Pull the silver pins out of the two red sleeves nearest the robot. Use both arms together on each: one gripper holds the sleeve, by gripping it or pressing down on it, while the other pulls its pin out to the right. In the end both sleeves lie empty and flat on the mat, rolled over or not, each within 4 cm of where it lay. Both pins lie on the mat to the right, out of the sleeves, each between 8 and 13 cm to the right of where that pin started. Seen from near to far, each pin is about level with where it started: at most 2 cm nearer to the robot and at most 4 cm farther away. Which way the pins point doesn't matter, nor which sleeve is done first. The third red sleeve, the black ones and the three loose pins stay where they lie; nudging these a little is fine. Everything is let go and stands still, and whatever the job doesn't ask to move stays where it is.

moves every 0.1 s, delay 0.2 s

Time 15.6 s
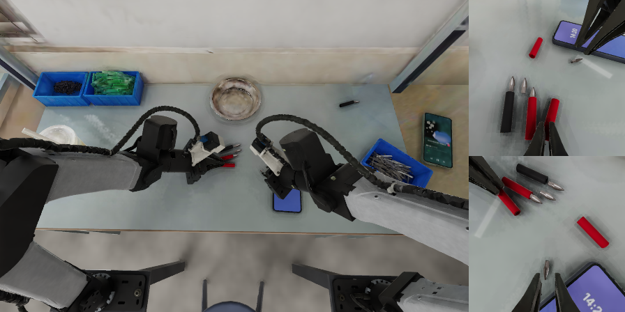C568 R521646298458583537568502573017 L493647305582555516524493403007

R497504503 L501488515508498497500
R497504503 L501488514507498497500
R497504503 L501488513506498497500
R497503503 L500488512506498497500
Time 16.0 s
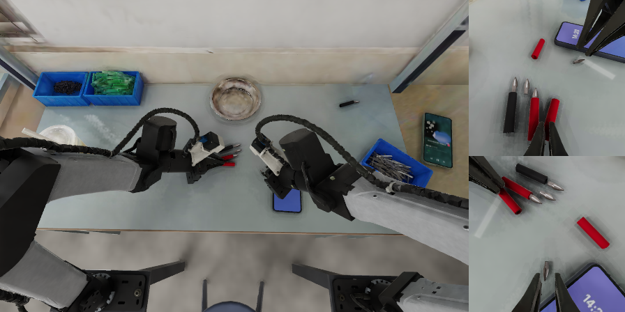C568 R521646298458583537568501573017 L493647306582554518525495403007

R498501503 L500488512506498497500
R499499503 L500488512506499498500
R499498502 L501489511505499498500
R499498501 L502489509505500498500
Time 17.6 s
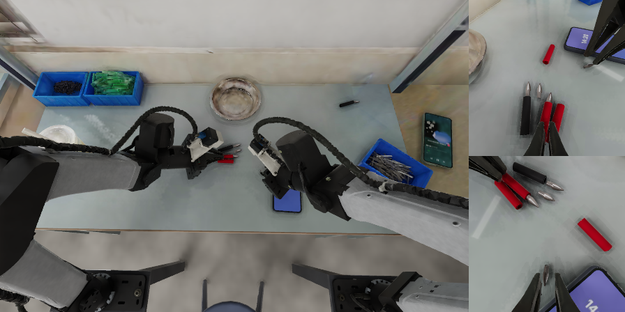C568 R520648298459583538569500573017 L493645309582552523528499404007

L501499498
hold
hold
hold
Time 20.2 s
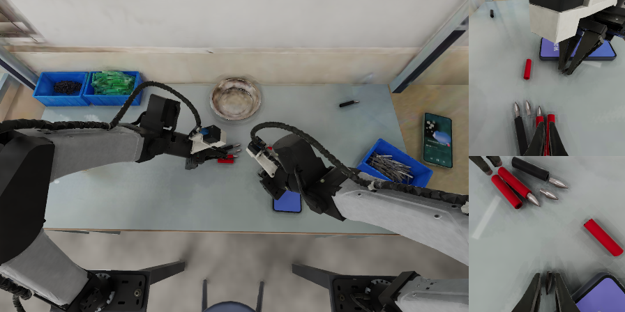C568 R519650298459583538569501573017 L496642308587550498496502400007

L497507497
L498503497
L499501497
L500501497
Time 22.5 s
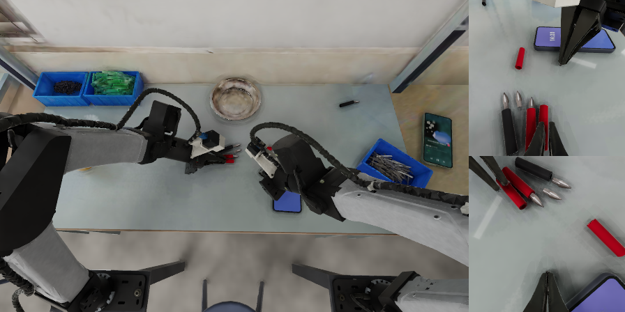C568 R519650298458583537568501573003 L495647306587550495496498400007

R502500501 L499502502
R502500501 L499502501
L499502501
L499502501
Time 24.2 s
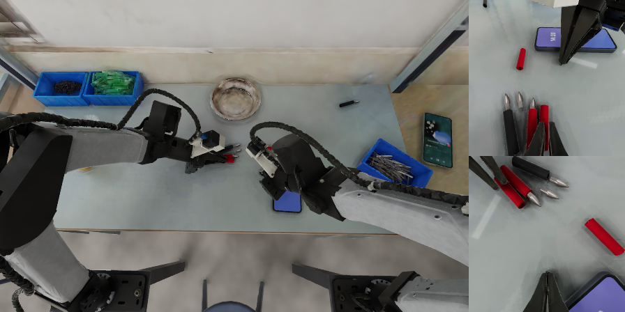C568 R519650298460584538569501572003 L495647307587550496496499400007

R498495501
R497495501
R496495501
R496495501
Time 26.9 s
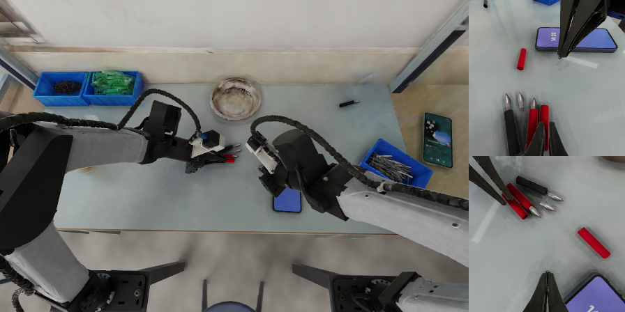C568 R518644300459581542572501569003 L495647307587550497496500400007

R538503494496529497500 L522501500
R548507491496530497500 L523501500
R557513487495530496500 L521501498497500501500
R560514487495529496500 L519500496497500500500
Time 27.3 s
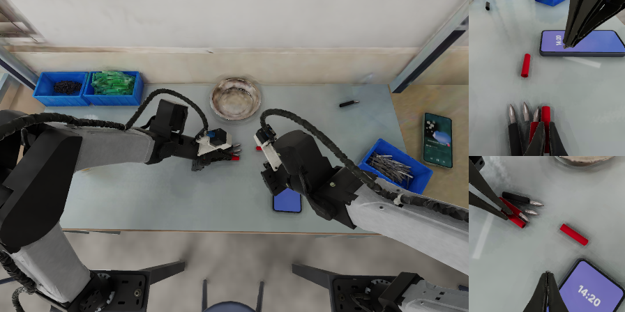C568 R523640300468580550586502552003 L500647309586551498497502400007

R549514491496523496500 L514500494497500500500
R545514491496523496500 L513501491497501500500
R541514491496522496500 L512501489496501500500
R538514490496520495500 L512500488496501500500
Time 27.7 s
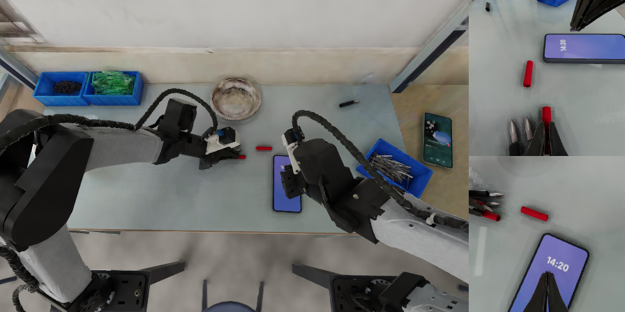C568 R536640299479581555595503532003 L504647310586551499498502400007

R535514490496521495500 L511501482496501500500
R530515490496521496500 L510501477496502500500
R526515490496518496500 L508501477496502499500
R522516490496513495500 L506500475495502500500
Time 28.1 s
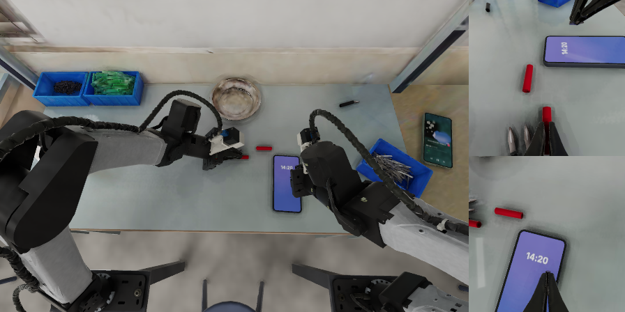C568 R542641299488581557599504515003 L506647310586551501498504400007

R518517491496509495500 L504500474494502500500
R516518491496506495500 L504500472494502501500
R515519490496505495500 L503501472494502501500
R514518491496504494500 L502500475493502501500
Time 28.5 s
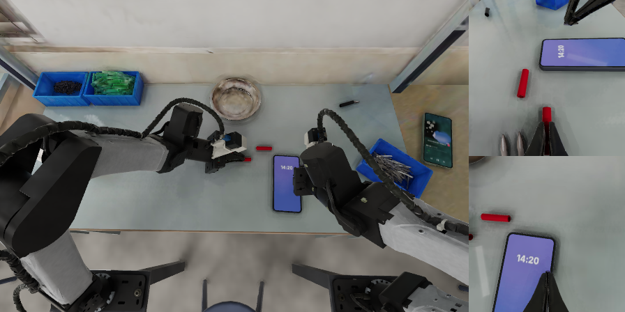C568 R544641299492581558600504508003 L508647307587550502499506400007

R513518492497504495500 L501501475493502501500
R512519493497504495500 L501500474493503501500
R512519493497504495500 L501500474493503501500
R512517493497504495500 L501501476493503501500
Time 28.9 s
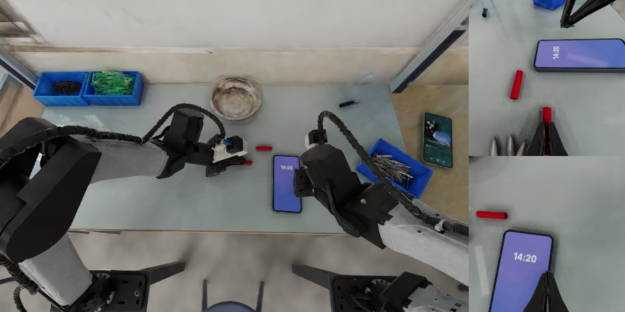C568 R545642298493581558600504507003 L508647305586550502499506400007

R512515494497504495500 L501500479493503501500
R512514493497504495500 L500500480493503501500
R512515493497504495500 L501500480493503501500
R512514493497504495500 L501500479493503501500
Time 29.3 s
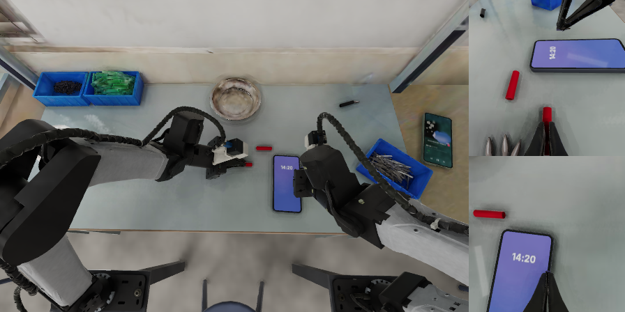C568 R545643298493581558600504507003 L508647304586550502499506400007

R511512494497503496500 L500500482493502501500
R507507496498502497500 L500500487494502500500
R503503498 L499500494496501500500
R502502498 L499500497
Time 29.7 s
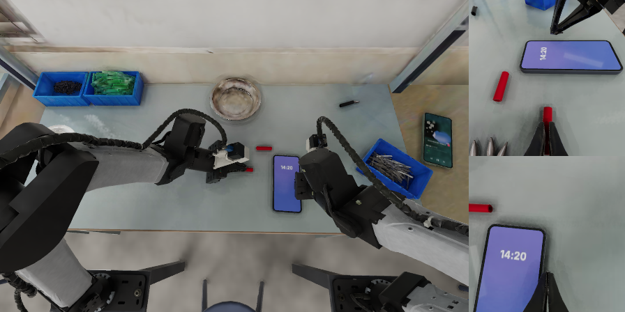C568 R547646297497583556600501504003 L508647300586551499497501400007

R501502498
R501501498
R501501498
R501501498
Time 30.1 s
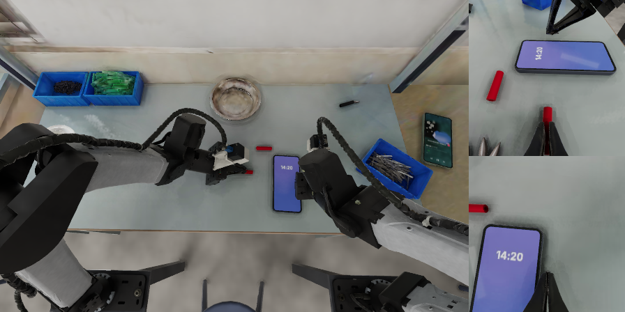C568 R548646297498583556600500503003 L508647299586551497497499400007

hold
hold
hold
hold
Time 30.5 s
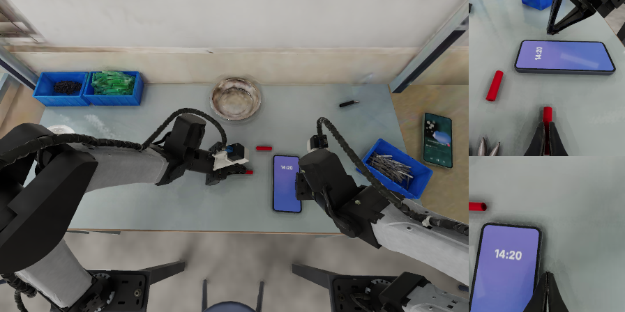C568 R548647296499583555600499503003 L508647299586551497497499400007

R499502500 L500500501501500500511
R499504501 L500499501501500500511
R499506501 L502498503501500500506
R498507502 L508490510505500497500
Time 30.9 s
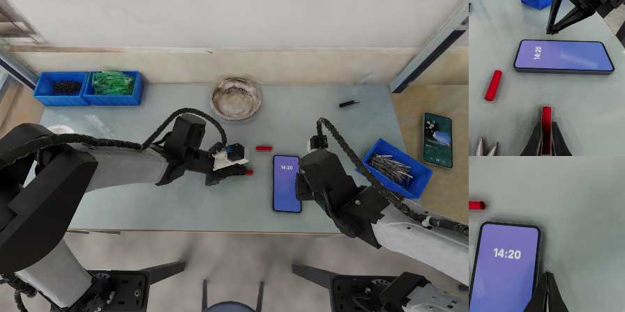C568 R548647296499584555600499503003 L507649297584553495497495400017

R497505504 L510486512505500497500
R496504505503500502500 L511482512505500497500
R496502505503500502500 L510479512505500496500
R496502505503500502500 L510476512506500496500
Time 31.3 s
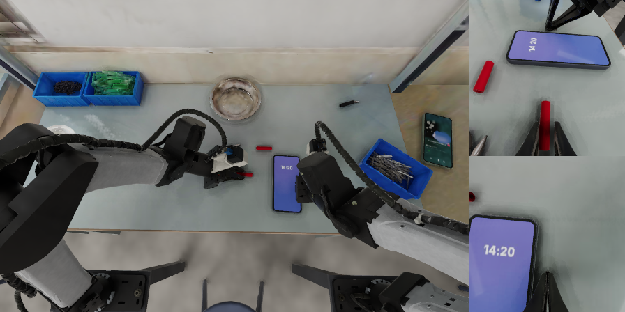C568 R549650295500584554600498503003 L507649297584554494497493400017

R497501505502500502514 L509474513507500495500
R497501504501500501507 L509472513508500495500
R498498503 L510472515509500494500
R498495502 L511471516509501493500
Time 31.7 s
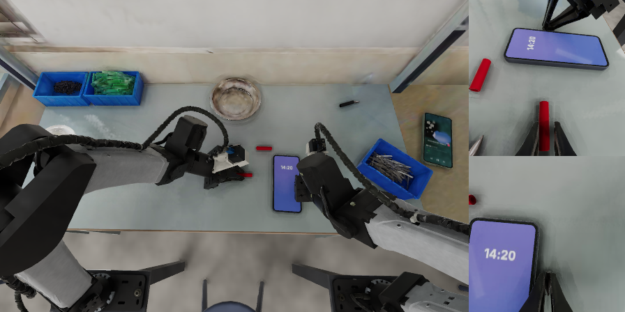C568 R548650296499583555600499503014 L507649296583556493498491400017

R499491502 L512472516510501493500
R500488502 L512473516510501493500
R503487502 L512473516510501492500
R504486504 L512472517511501492500
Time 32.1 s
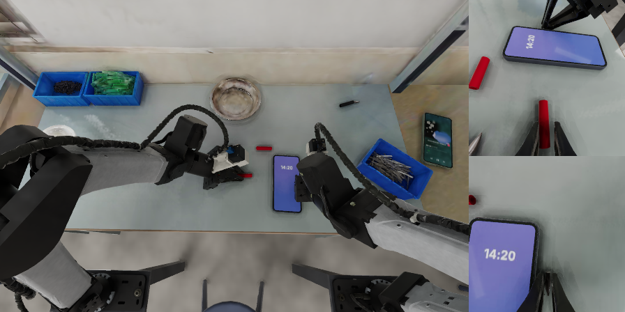C568 R549650295500584555600498503011 L506649296582556492498489401017

R503486505502499502500 L511474516510501492500
R502489505502498502500 L509481511508501494500
R503493504502498502500 L505490506504501496500
R502495503502498502500 L502498501
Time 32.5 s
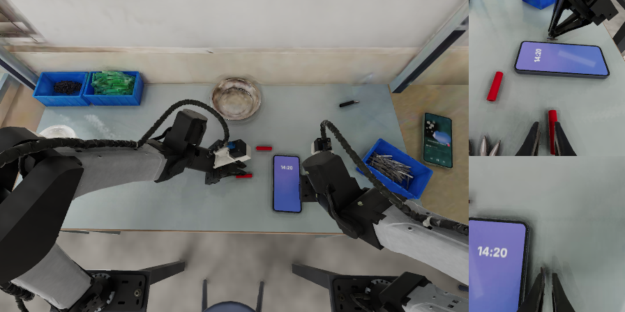C568 R551648296501584555600498502011 L509643300585553497498498400017

R500497502501498502500
R497498503502498502500
R496497505502498503500 L500502499
R496497505502498503500 L499502499
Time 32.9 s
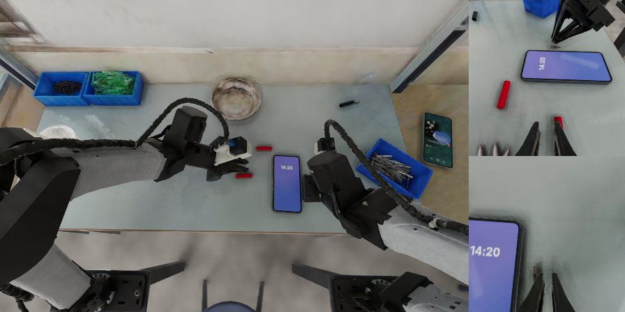C568 R553649295501584554600497502011 L510642300586551497497499400017

R495496505502498503500 L499502499
R495496505502498502500 L499503499
R495496504502498502500 L499503500
R495496505502498502500 L499503500
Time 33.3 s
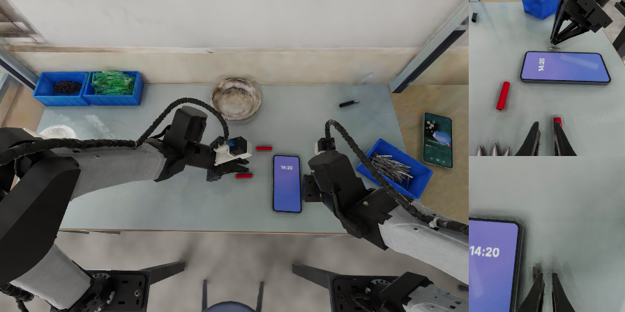C568 R553649295501584554600498502011 L510642300586551497497499400017

R496496504502499502500 L499503499
R497497503 L500502499
R498497503 L500502499
R499498502 L499502499
R500498501 L499502500
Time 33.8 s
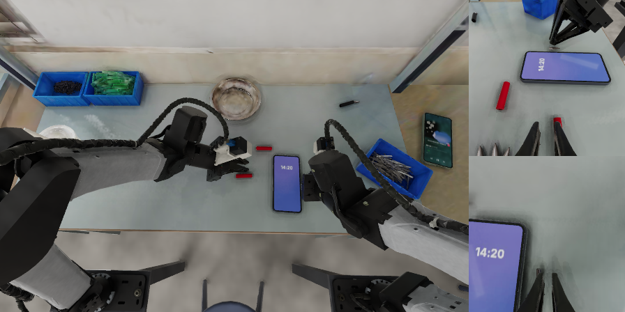C568 R552648296499584555600499503011 L510642300586551497497499400017

L499502500
L500502499
L500502499
L500502499
L499502500
L499502500
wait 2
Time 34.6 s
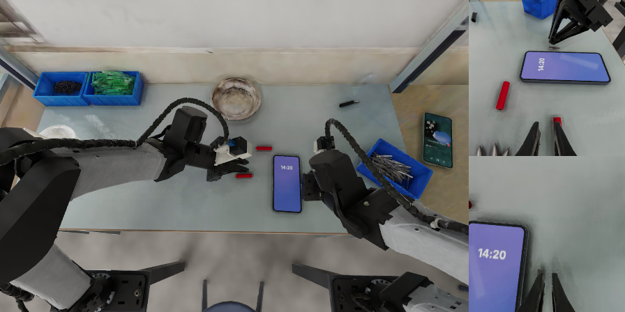C568 R552648296498583555600500503011 L510642300586551497497499400017

hold
hold
R503500499 L491498508500499500495
R506501498 L481497516500497500495
R507503497 L471498524501496500494
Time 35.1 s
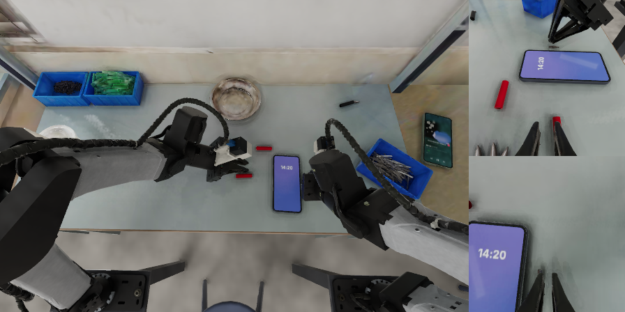C568 R552648296498583556600500503011 L510642300586551496497498400016

R506507495 L465499528501495500495
R504509495 L472500520
R501508496 L476501515500499500500
R500508497 L480502511
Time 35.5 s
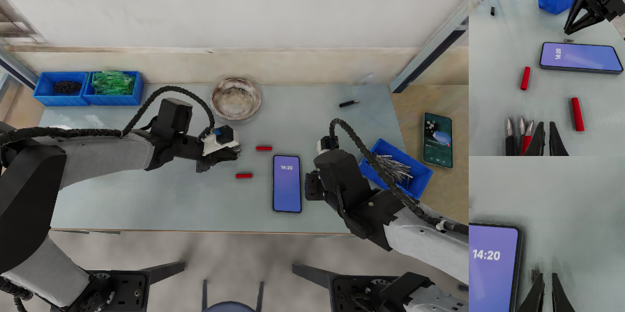C568 R554648296499583556600500502011 L500641309586551503504500400006

R500508497 L481502510499500500500
R499509497 L487505505
R499509497 L493508499
R496509497 L497510497
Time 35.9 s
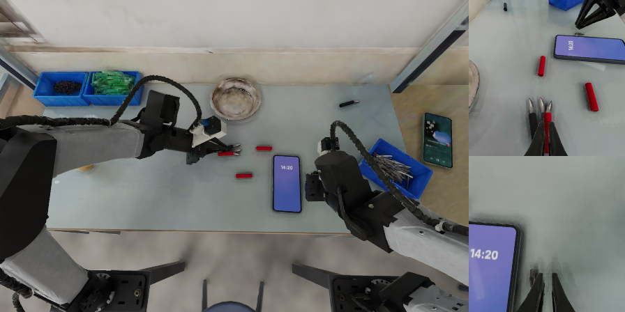C568 R554648296498582557600500502011 L494642314586552504505500400006

R493509496 L498510497
R492508496 L498506498
R490506497 L499502499
R491504499
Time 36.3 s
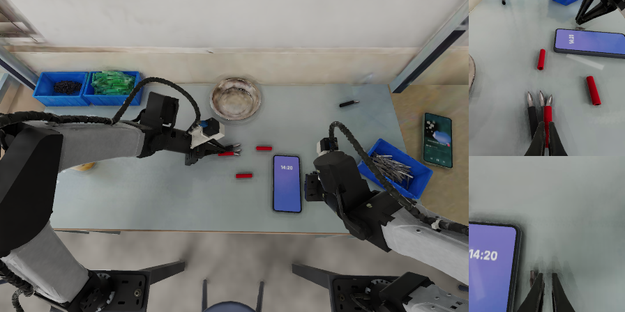C568 R553649296498583556600500503011 L494645313585552502504498400006

R492503501
R492501503
R492501503
R493501502 L498501499
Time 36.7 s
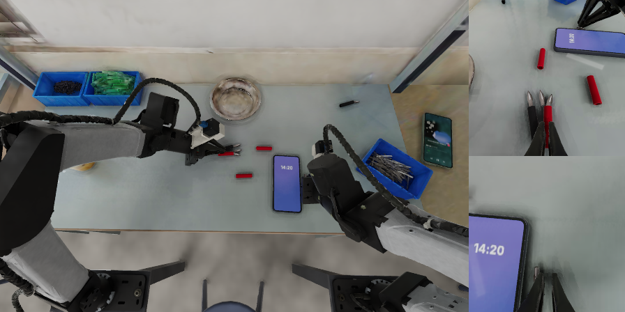C568 R551650295498583555600500504011 L494645313585552503504498400006

R496502501 L498501498
R497502501 L498502498
R498502501 L498502498
R498502501
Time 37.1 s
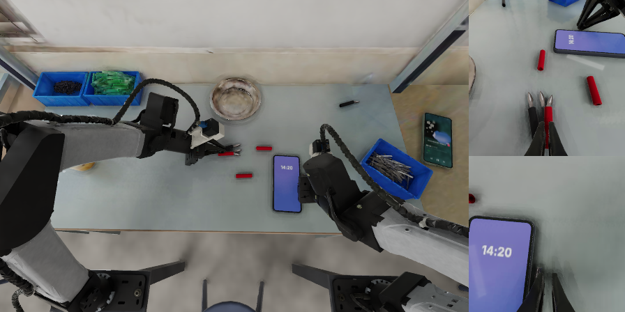C568 R550650295497583556600501504011 L494645313586551503504499400006

R498502501
R498502501
R499502500
hold
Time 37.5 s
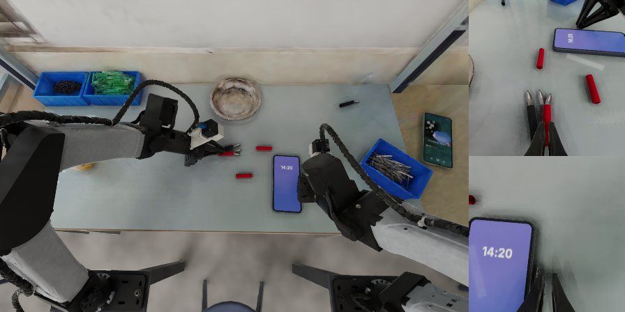C568 R549650296498583556600500503011 L494645313586551503504499400006

hold
hold
hold
hold
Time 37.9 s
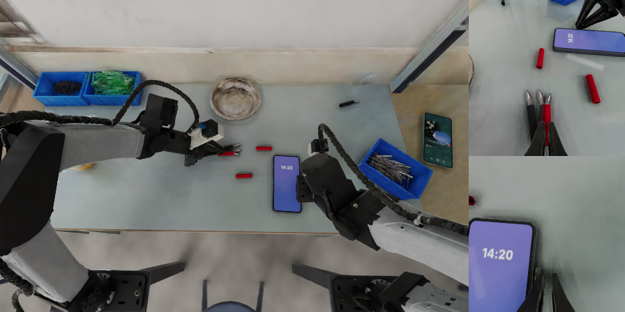C568 R549650296499583556600500502011 L494645313586551503504499400006

R499501500
R498501500
R501499500
R504497500
R504490501501496501500
R504483501501493501500
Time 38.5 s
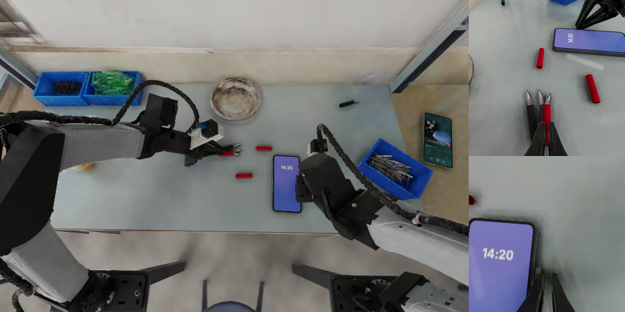C568 R549650296499583556600499502011 L494645313586551503504499400006

R497475503503486503500
R490472504503480504500
R481477505503475504500
R475483506504472504500
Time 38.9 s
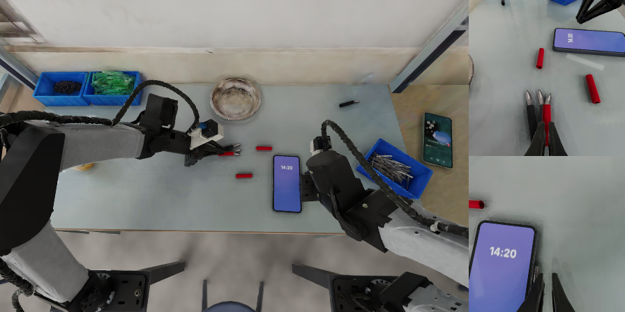C568 R549645297493582557599501510011 L494645313586551503504499400006

R470489507504471504500
R466489510505471505500
R461488515507471506500
R458488517507471507500
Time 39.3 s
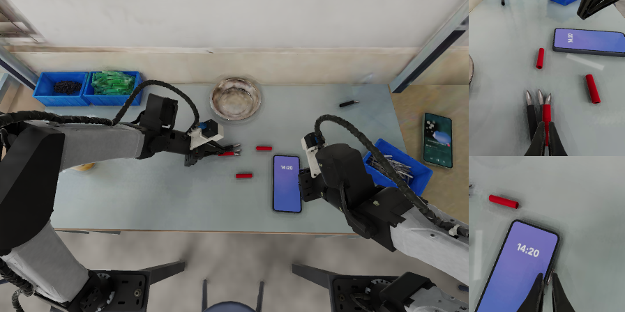C568 R543642297478581554594503534011 L494645313586551503504499400006

R457489518508470508500
R456489518508470508500
R455490517509471508500
R455490516509471509500
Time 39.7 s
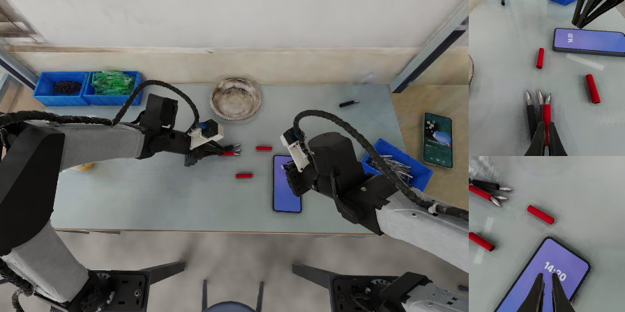C568 R532642301462579548582505557011 L494645313586551503504499400006

R455491515509470509500
R456491514508470509500
R458492512508470509500
R460494510508470509500
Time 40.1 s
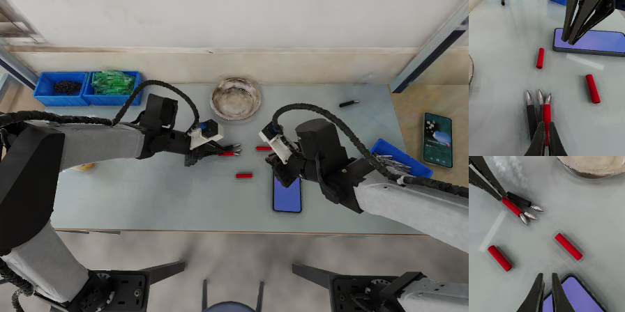C568 R520643306447575540565506576011 L494645313586551503504499400006

R464497507508470509500
R469498505507471508500
R478496501506477507500
R483498500506478507500
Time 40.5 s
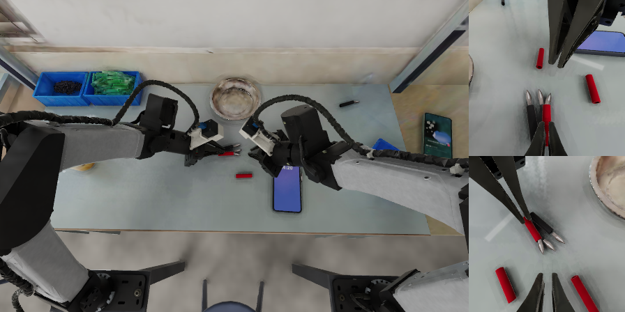C568 R509644310435570528544505590011 L494645313586551503504499400006

R488501497504480507500
R490505498503481506500
R493504496501484505500
R496503495501488505500
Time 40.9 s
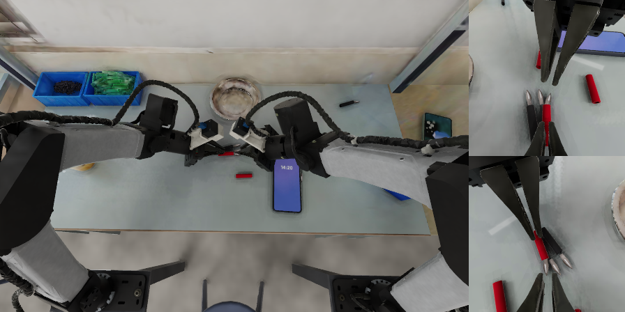C568 R505645312428566520528502596011 L494645313586551503504499400006

R498503495500492504500
R500504495500494504500
R500505496499496504500
R500505497500496504500
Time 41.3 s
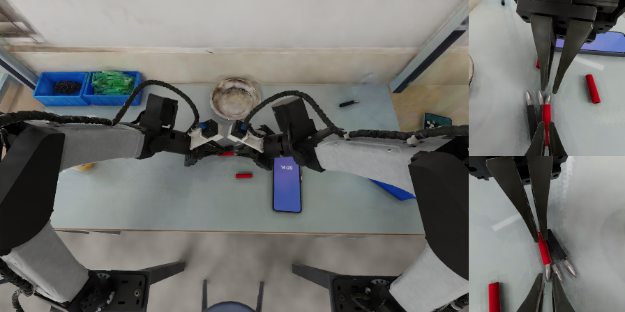C568 R504647311426566515521501598011 L494645313586551503504499400006

R500503497500496504500
R500501497500497504500
R500499497500497504500
R500499497500497504500
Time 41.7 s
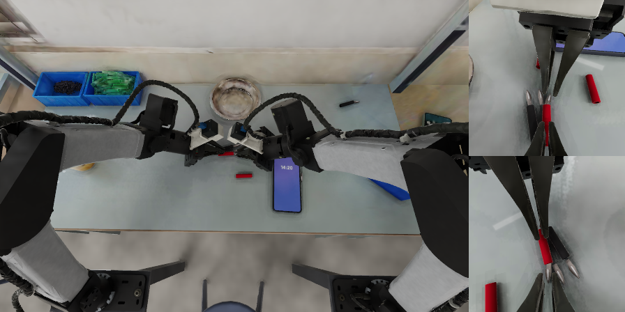C568 R503648311426566515520501598011 L494645313586551503504499400006

R501500496500497504500
R501500496499497504500
R501501496499497503500
R502502496499498502500
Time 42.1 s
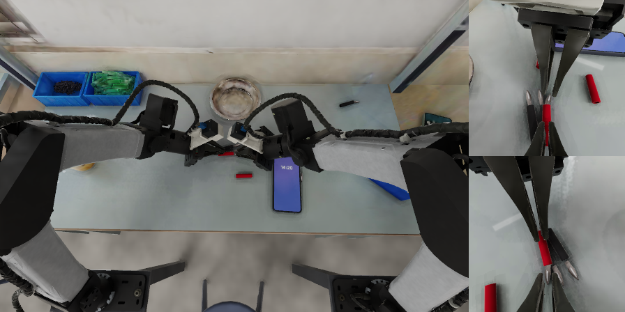C568 R503647311425564515520501598011 L494645313586551503504499400006

R501502496
R501502497
hold
hold
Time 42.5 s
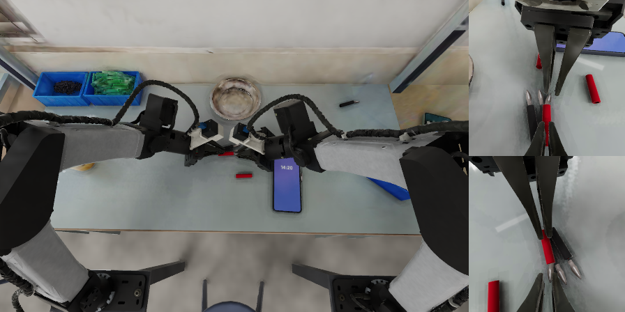C568 R504648310423563512518502598011 L494645313586551503504499400006

hold
R502502501 L500501500
R503504501 L500502501
R503505501 L500504501
R502506501 L500505501
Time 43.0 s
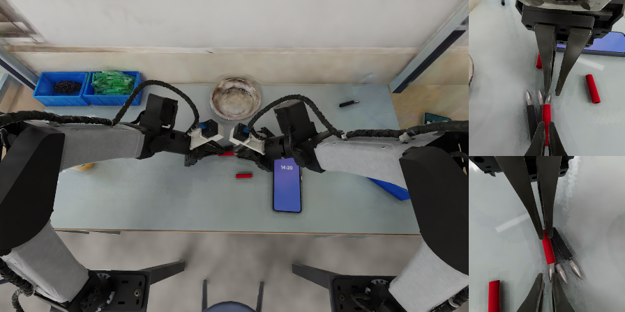C568 R504648310423563513518502598011 L494645313586551503504499400006

R501505501 L500506501
R500504501 L500507501
R498502501 L500508501
R497501501 L500509500
